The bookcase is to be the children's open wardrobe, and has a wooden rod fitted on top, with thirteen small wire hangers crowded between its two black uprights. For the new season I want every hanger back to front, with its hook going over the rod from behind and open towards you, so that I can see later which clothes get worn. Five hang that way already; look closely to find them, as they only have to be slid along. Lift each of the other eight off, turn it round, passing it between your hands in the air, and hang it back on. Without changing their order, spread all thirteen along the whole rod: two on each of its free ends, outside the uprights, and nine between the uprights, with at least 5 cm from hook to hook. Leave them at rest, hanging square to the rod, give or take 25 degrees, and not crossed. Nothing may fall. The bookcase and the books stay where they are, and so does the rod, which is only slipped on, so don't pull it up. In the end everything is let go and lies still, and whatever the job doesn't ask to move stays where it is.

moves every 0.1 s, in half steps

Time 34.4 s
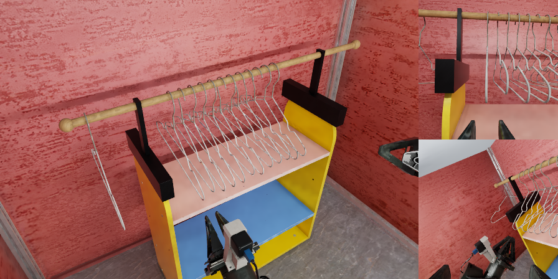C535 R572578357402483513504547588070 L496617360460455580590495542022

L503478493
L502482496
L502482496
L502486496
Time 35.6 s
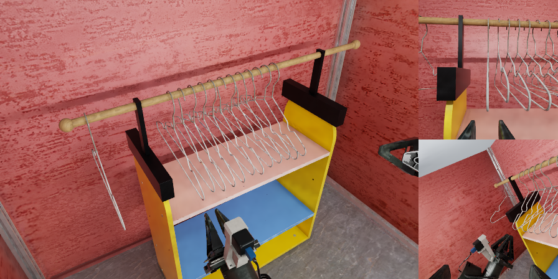C535 R572578357402483513504547588070 L496614360460454579590496543022

hold
hold
L501496497
hold
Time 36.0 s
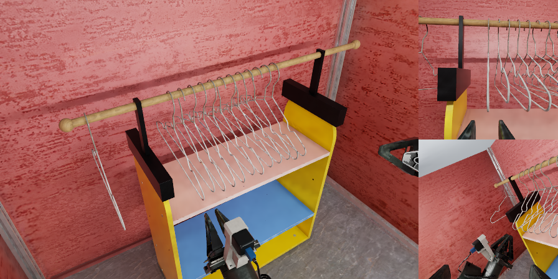C535 R572578357402483513504547588070 L496614359460454579590496543022

hold
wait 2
L490490525497502499500
L479480552496502500500
L474472562
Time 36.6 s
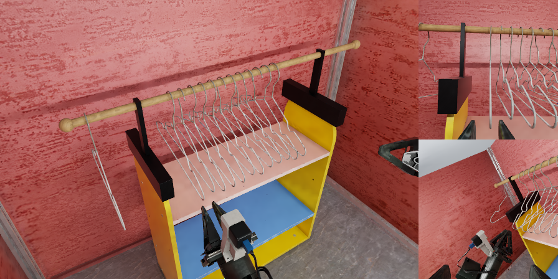C535 R572578357402483513504547588070 L494609361459452578590495544022

L474488567494502502500
L485506557493504500500
L491510549493504500500
L497514535494504499494
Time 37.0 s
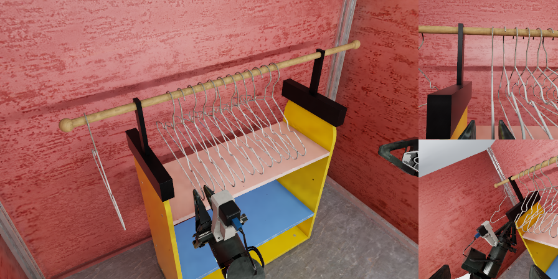C535 R572578357402483513504547588070 L490606368458453578589495545020

L499514524496504500494
L500516519496504500500
L500516519
L500518519
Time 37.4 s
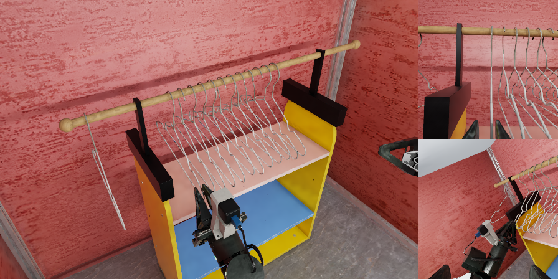C535 R572578357402483513504547588070 L490605368459453578589495545016

L499516517
L500514514496502500494
L499510510497502499494
L500504504
